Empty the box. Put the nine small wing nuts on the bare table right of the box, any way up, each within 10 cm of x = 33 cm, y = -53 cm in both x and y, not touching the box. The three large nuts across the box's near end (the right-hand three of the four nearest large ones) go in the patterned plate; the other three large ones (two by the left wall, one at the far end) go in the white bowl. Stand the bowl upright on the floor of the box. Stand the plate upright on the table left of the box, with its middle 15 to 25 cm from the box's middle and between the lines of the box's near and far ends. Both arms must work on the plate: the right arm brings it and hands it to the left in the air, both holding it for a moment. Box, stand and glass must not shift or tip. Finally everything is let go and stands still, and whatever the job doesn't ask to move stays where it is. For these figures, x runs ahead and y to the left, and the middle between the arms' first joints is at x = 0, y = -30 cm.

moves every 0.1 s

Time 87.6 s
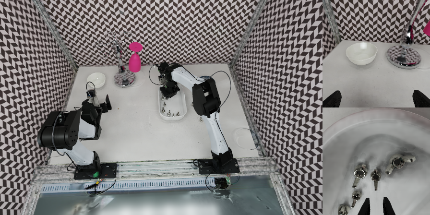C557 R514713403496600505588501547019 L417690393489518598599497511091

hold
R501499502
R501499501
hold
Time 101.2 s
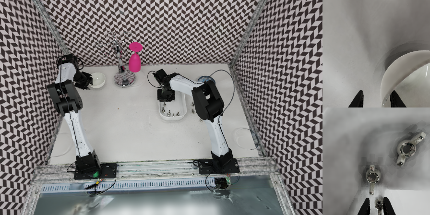C557 R507717399490598518599509507019 L390711425512596524536473589035

R504508494 L504501503
R503507494 L503501503
R502505496499500499481 L502501501
R501502498499500500481
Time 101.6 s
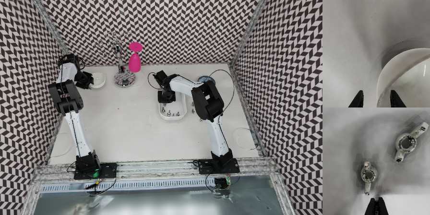C557 R509718398491598517599508507006 L392711426512596525537472589035

R500500500500500500494
hold
hold
hold
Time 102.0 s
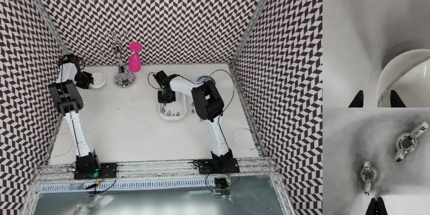C557 R509719398491598517599508507005 L391711426512596525537472589035

L500500499500500500466
L500499500500500500466
L500499500500500500487
L499499499500500500495
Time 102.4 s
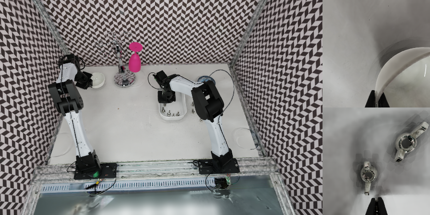C557 R509719398491598517599508507005 L391712426512596525537472589006

L499499500500499500495
L500499500500500500495
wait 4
R506488496 L503486492
R511477492 L507473483
R517467489499500499496 L511468470500502500495
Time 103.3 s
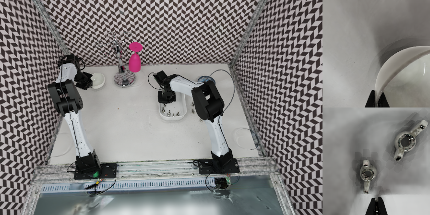C557 R509718397491598516599508507005 L392711425512596525537472589006

R520456487 L514464461500503500495
R520450488500500500496 L515460464504504500495
R523450487 L518462469507505501495
R527454485499500499496 L521465472509507501495
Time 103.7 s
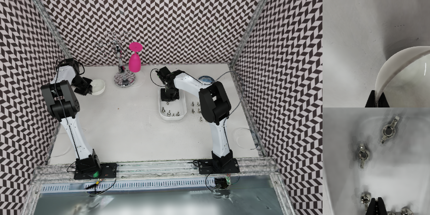C557 R513707394492598516600507506005 L397706407513598517537479591005

R528458483 L523471475509507501495
R531463480498500498496 L528476479509507500495
R533467477498499498496 L531479483509507500495
R535470475497499498496 L534481485509507500495
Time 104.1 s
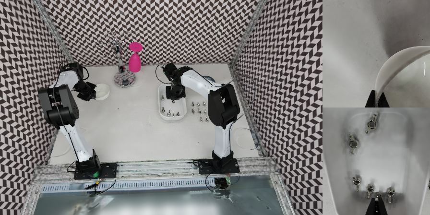C557 R521698389494599514600505505005 L407704396514598516542480588005

R537476474498499498496 L537482488509506500495
R537480474 L539483490509504500495
R537484473498499499496 L539485491509503500495
R536486474 L540486492509502499495
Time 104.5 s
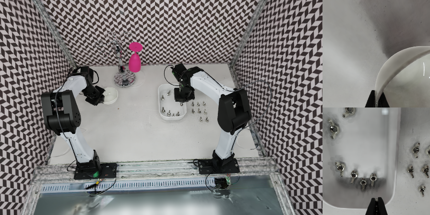C557 R532694382496599512600503504005 L420704390514598516549479585005

R535489475499498500496 L540488493508502499495
R535491474 L540488495508502499495
R533497476499498500496 L541489495508502498495
R531502477 L541489494508501498495
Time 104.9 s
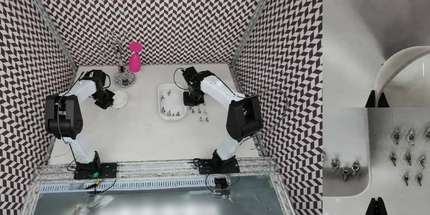C557 R544694375498600510600501503005 L434705385514598516553479582005

R529506479500498500496 L540489494508501498495
R522514486 L541489495508501498495
R516520494502498501496 L542490495507501497495
R511525500502497501496 L541491494507501497495
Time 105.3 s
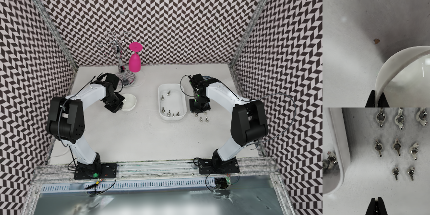C557 R551700369501600506600499503005 L445706381514598516556479580005

R506527504502498501496 L542492494507500497495
R503527508502498501496 L541492493507500497495
R500527508 L538491495507500497495
R501520508 L528490499507499496495
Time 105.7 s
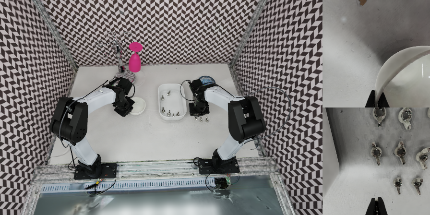C557 R553710369501600505600499504005 L459708376514598516560479578005

R501513507503499501496 L523490501506499496495
R501509507503500501496 L520491502506499497495
R501508505 L520491501505499497495
R502508503 L519492501505500497495
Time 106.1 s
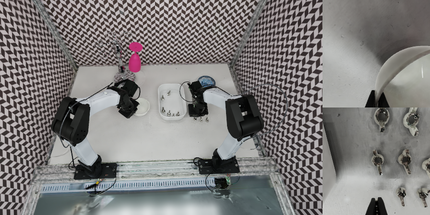C557 R552715371500600507600499504005 L465708374515597517560477577005

R503506502 L517493502504500497495
R503505501 L514493504504500497495
R503504501 L513494504504500497495
R503504500 L513495504504500497495
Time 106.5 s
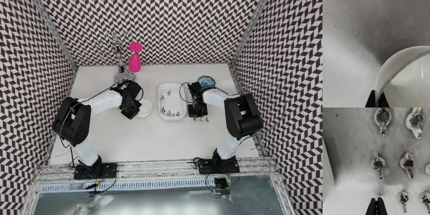C557 R552716371500600508600499504005 L468708373515597518560477577005

R503504500 L514495504504500497495
R503504499 L512496504504500498495
R503502499 L509495505503500498495
R503501499 L507495506503500498495
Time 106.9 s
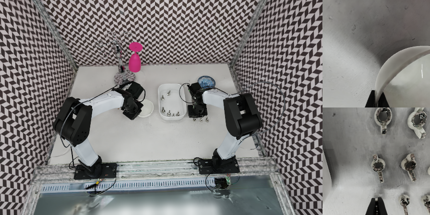C557 R552718372500600508600500504005 L470708372515597518560476576005

R503500499 L505494507503500498495
R504500499 L506493507504500497495
R504500499 L506493507504500497495
R503500499 L506493506504501497495
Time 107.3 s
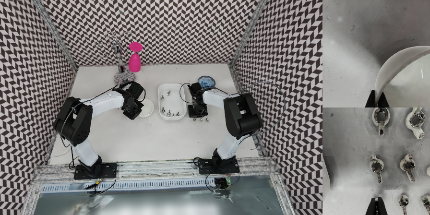C557 R553718372500600508600499504005 L471708373515597519560476576005

R501499499500499500514 L505494505503501498495
R500499500500499500509 L503494503
R500499500500499500506 L502495502
L502495502
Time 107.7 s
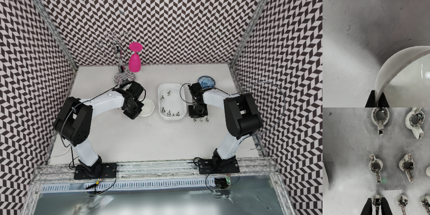C557 R553718371500600508600499504014 L471708373516597520560474576005

L502495502
L501495502
L501496501
L500497501
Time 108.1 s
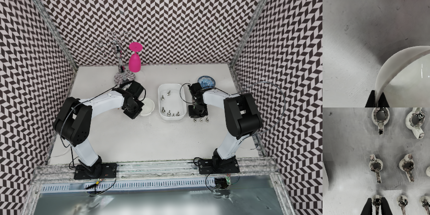C557 R553718371500600508600499505014 L472707374517596521560473576005

hold
hold
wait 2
R500481499500503501500
R499463497500506501500
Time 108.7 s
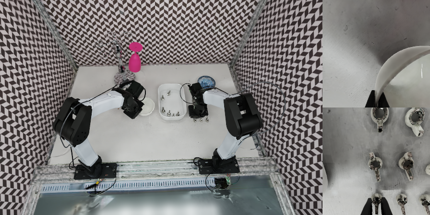C557 R553717371501600507600499504014 L472707374517596521560473575005

R491445505501511502500
R483437514502515503500
R477454519500517503500
R472475518497516502500
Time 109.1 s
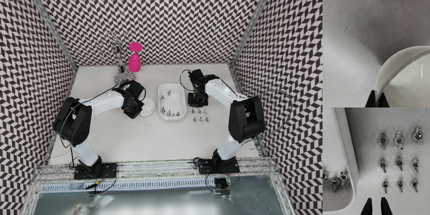C557 R548698379498599514600504492014 L472707374517596521560473575005

R472494517494515501500
R472504520494515501507
R471503525496515501507
R470501529498515502500
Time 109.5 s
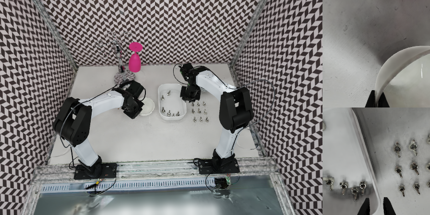C557 R539697387498599510598504479020 L472707374517596521560473575005

R468501530499515502500
R468503529499515501500
R468504528498515501500
R469504528498515501500
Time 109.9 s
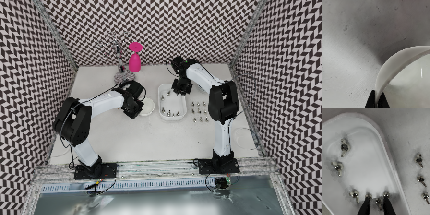C557 R528697399496599511594507467020 L472707374517596521560473575005

R472505526498514500500
R476506521498513500500
R480506515498511499500
R488506505497508499500
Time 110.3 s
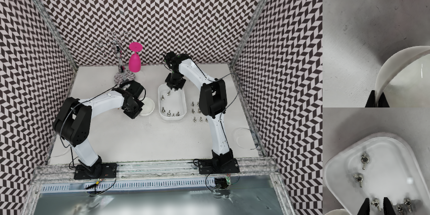C557 R520697407495599512590510457020 L472707374517596521560473575005

R490506504497506498500
R491506504497505498500
R489507507498504498500
R490509504498503498500
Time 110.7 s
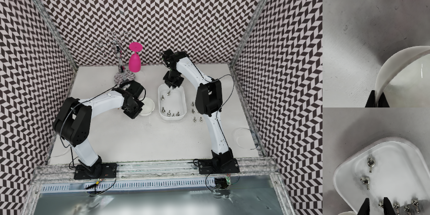C557 R518697410495599512588510453020 L472707374517596521560473575005

R491509502498503498500
R491507503498502498500
R491507504499502498500
R491508504498502498500
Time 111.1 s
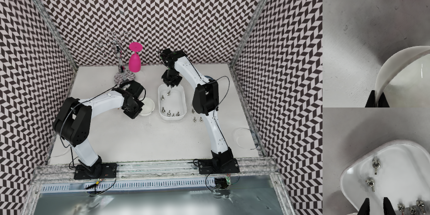C557 R516697413495599512587510452020 L472707374517596521560473575005

R493509500498502497500
R495508498498502497500
R497508495498501497500
R497507497498501497500
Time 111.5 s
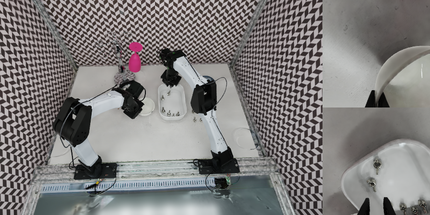C557 R515698413495599511587509451020 L472707374517596521560473575005

R497507498
R497507498
R498508497
R499505498
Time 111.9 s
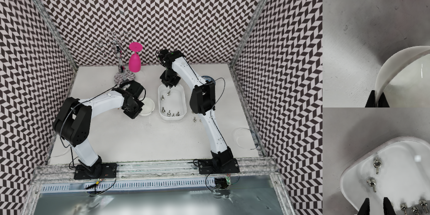C557 R514698412497599510587508450020 L472707374517596521560473575005

R500503500
R501502501
hold
R500498501
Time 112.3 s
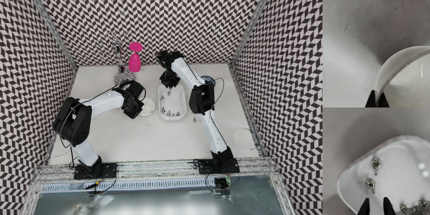C557 R515700412498600509586506450020 L472707374517596521560473575006

R500497501
R500498501
R500498501
R500498501
R500498501
R500498501
R499513502
R498525502
R498532502501500501500
R497516506504500502500
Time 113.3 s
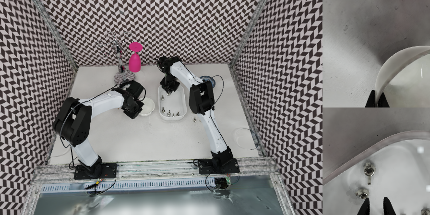C557 R516709410501600505587501450020 L472707374517596521560473575005

R494506510506500504500
R493501511507500504500
R495503508505500503500
R496503505504500503500
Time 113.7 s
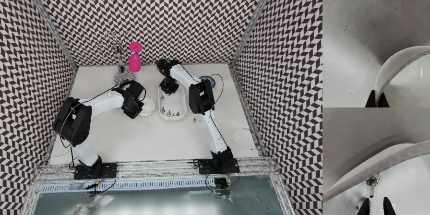C557 R515715412500600507586504450020 L472707374517596521560473575005

R496499505504500503500
R497500503503500502500
R497498504503500502500
R497500503503500502500
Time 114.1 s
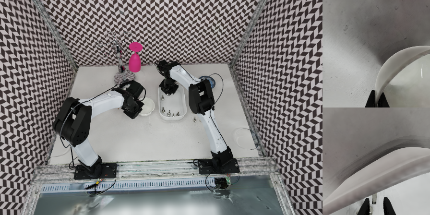C557 R514717413499600509586505450020 L472707374517596521560473575005

R498502502502500502500
R498504501
R498500501
R498498501
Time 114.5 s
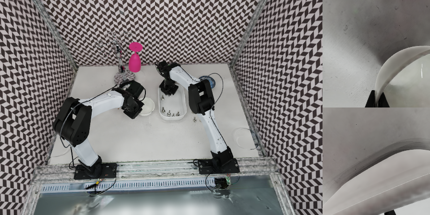C557 R514719413499600509586506450020 L472707374517596521560473575005

R498497500
R498495501
R498495500
R498495500
R499496500
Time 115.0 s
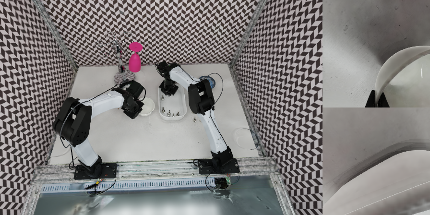C557 R514720413499600509586506450020 L472707374517596521560473575005

R499495500
R498493501501500501481
R498493501502500501481
R498495501501500501494
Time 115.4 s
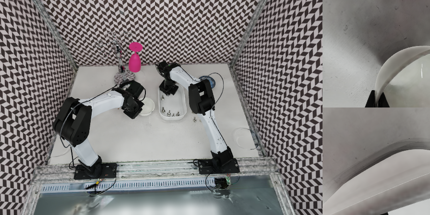C557 R514719413498599510586507450006 L472707374517596521560473575005

R499497500501500501495
R499499500500499500495
R499501500500499500495
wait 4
R494486494500496502495
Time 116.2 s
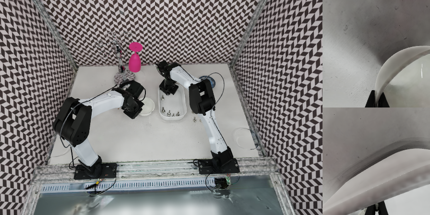C557 R514718413497599511586508450006 L472707374517596521560473575005

R489471488499493504495
R483454481499486507495
R480442477499481510495
R478438476499477512495
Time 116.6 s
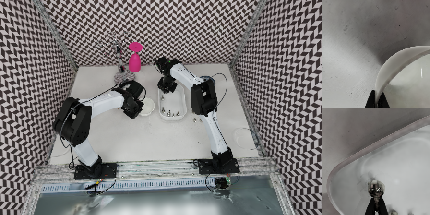C557 R508706409489599510591514461006 L472707374517596521560473575005

R478440474498476513495
R475457470497476511495
R471473465496477510495
R472485467495480508495
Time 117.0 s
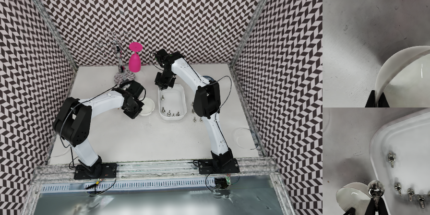C557 R500691401475597506595526481006 L472707374517596521560473575005

R468493468496481508495
R468498468496482509495
R470499471497483509495
R467501472498483510495
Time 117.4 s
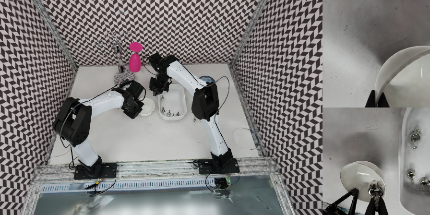C557 R492690391469595496595531496006 L472707374517596521560473575005

R464503475500482511495
R467505478500484511495
R475516485500486510495
R483523493501489509495
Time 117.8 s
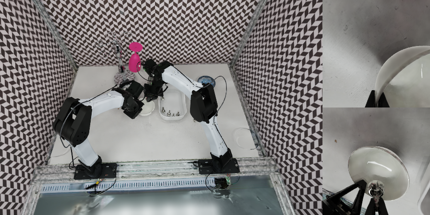C557 R483695383463592489592538509006 L472707374517596521560473575005

R490526499501492507495
R491523502502493507495
R491512504503495506495
R493512504502496505495
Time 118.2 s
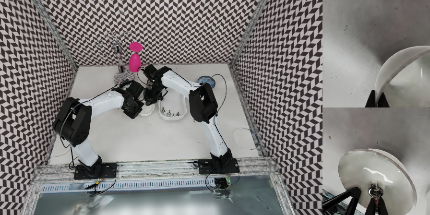C557 R482701382460591487590541514006 L472707374517596521560473575005

R495512503501498504495
R497515502500498503495
R498515501
R498514502
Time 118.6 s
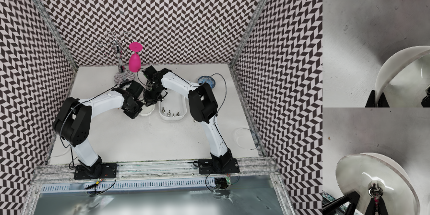C557 R481704382459590488589543515006 L472707374517596521560473575005

R498515502
R499516501
R499516501
R500514501
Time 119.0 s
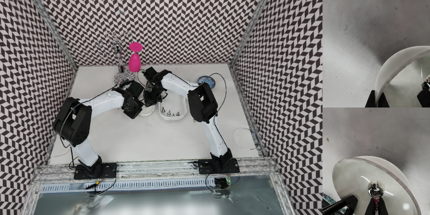C557 R481705382458590488589543516006 L472707374517596521560473575005

R500512501
R500511500
R500511500
R501511499
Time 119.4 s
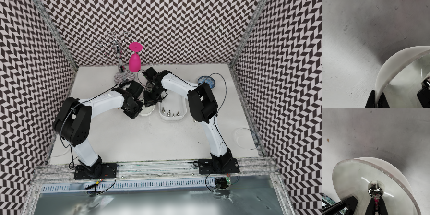C557 R481706382458590489589544516006 L472707374517596521560473575005

R501511499
R501510499498499500514
R500508500499500500508
R500508500499500500505
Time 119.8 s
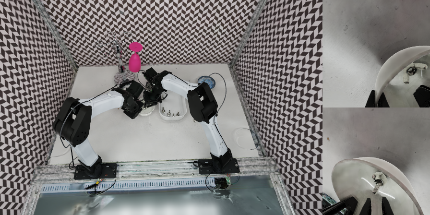C557 R480706382457589488588545517015 L472707374517596521560473575005

R501508499
R501506499
R501502500
hold
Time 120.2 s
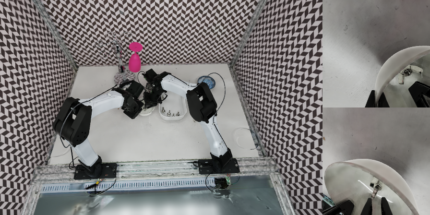C557 R481708382457589487588545516014 L472707374517596521560473575005

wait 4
R509484504501501498500
R519470508501502496500
R529453512503504493500
R536441514505505490500
R544442518506506487500
